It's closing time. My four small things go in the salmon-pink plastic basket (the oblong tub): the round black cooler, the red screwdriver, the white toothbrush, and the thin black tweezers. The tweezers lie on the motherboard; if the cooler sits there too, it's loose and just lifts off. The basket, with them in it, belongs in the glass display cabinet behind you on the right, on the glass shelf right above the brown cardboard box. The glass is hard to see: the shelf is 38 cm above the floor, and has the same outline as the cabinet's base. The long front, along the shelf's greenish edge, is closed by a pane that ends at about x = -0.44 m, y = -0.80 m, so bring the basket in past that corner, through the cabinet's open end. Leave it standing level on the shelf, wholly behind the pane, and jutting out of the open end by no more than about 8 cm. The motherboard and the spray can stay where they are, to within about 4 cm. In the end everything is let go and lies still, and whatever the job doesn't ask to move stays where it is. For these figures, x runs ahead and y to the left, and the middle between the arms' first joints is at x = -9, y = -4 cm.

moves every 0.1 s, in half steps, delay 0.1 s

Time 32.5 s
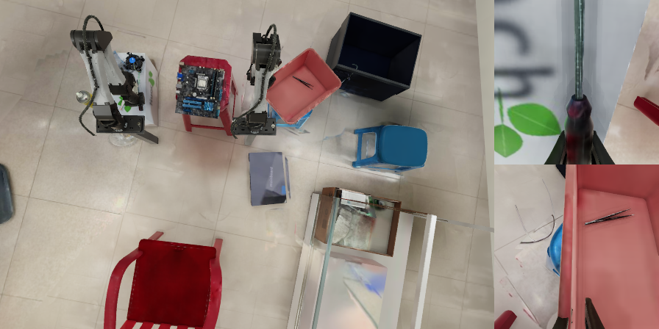C585 R558796385563572529561478424009 L370831357497600504599502516022

R507492505504500496500 L503500506
R507492505504502496500 L503500506
R507492505504502496500 L503500506
R507494505504502496498 L503500506
R507494505 L503500506
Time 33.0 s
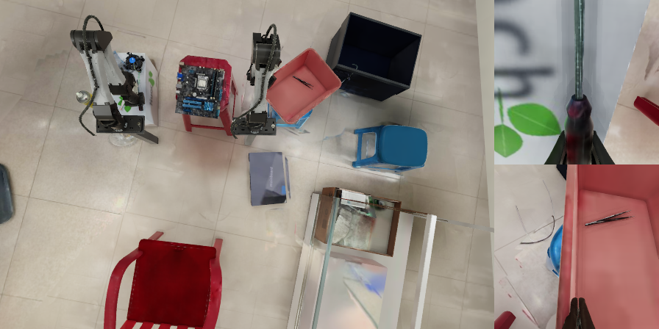C585 R558796385563572529561478424003 L370831357497600504599502516022

R505494506 L503500506
R504494504 L503500506
R504494504 L503500506
R504494504 L503500506
R502496502 L503500506
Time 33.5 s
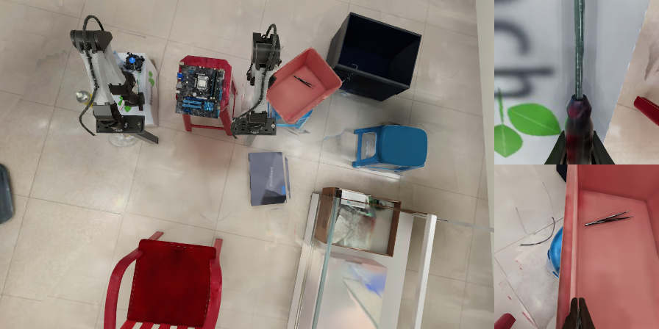C585 R559795385564571530561478424003 L370831357497600504599502516022

R502496502 L503500506
R502496500 L503500506
L503500506
L503500506
L503500506
L503500506
L503500506
L503500506
L503500506
L503500506
R500484500 L503500506
R500470500498500498498 L503500506
R500444502 L503500506
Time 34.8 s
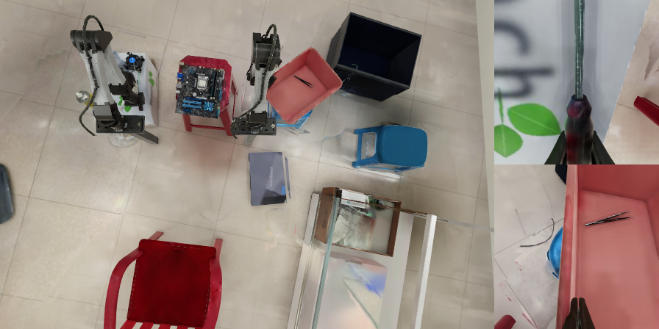C585 R559795385564571530560478423003 L370831357497600504599502516022

R502426500500500496498 L503500506
R494400501497486494498 L503500506
R486384500493474493498 L503500506
R461382492487454493498 L503486506
R438388489483438494498 L503470506
